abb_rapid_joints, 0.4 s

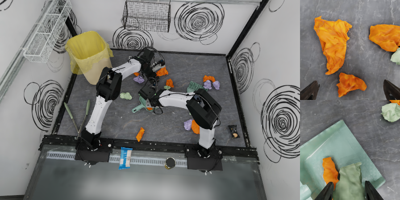R joints 54 108 66 -31 22 49, 281 -20 47, 47 2 -88, 4 -100 0, 44. L joints -28 140 114 -37 14 30, 484 -11 48, 27 -43 -86, -88 -47 -4, 92. Camera -198 -13 945, 48 2 -88, 6 -100 1
T_ROB_R: MoveAbsJ [54.4,108.2,66.4,-30.5,21.7,48.6], vmax, fine, tool0;
T_ROB_R: g_MoveTo 43.7;
T_ROB_L: MoveAbsJ [-28.4,139.6,114.2,-37.4,14.1,30.1], vmax, fine, tool0;
T_ROB_L: g_MoveTo 92.0;

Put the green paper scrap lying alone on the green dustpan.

T_ROB_R: MoveAbsJ [53.5,108.1,64.5,-27.4,23.4,49.4], vmax, fine, tool0;
T_ROB_R: g_MoveTo 0.0;
T_ROB_L: MoveAbsJ [-27.9,142.5,111.8,-34.4,15.6,30.8], vmax, fine, tool0;
T_ROB_L: g_MoveTo 92.9;
